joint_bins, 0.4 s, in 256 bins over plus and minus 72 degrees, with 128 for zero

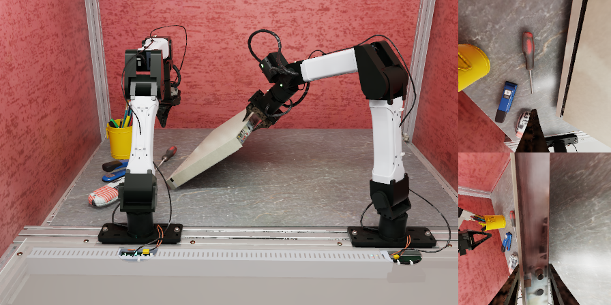R joints 41 101 82 -28 -8 66, 348 31 172, 40 55 -74, -22 -72 -66, 38. L joints 0 125 126 -90 0 19, 418 305 143, -1 0 -100, -29 -96 0, 0. Camera -963 66 651, 92 2 -40, 2 -100 0

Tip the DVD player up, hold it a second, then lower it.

121 124 88 182 115 134 64 128 128 128 128 128 128 0
